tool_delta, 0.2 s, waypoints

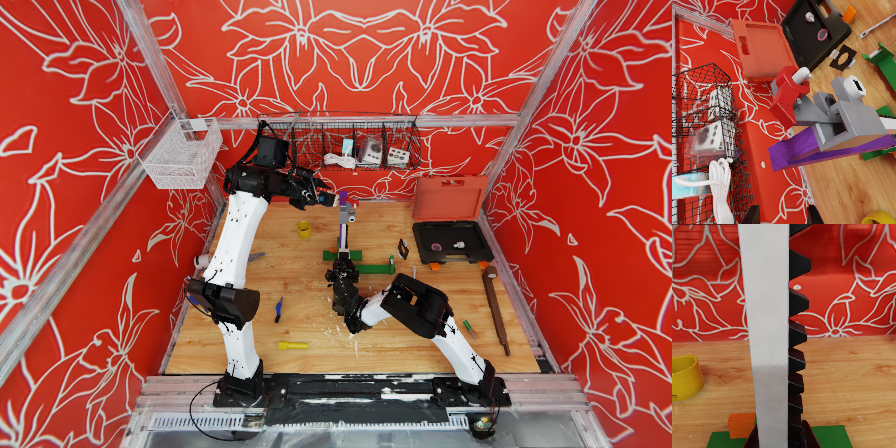R 18 775 525, 5 -2 100, 100 2 -5, 18. L -33 507 548, 73 56 40, -28 77 -57, 27. Camera 881, -1 76 65, 100 1 0

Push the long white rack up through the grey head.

R500500500500500499482 L498497503501498500501
